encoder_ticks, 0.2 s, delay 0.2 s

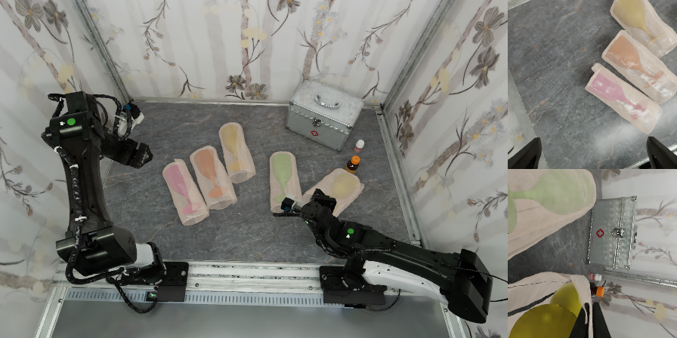R joints 59 44 20 -14 54 -51, 225 -192 152, 92 -4 -39, 38 -10 92, 5. L joints 19 76 92 -82 21 39, 269 341 290, 44 -21 -87, -41 -91 1, 94. Camera -190 9 951, 53 0 -85, 2 -100 1
2724,2553,2276,1887,2664,1471,5,2266,2916,3091,1112,2287,2491,94

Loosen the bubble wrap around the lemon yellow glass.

2534,2439,2204,2040,2272,1202,0,2266,2916,3091,1112,2287,2491,94
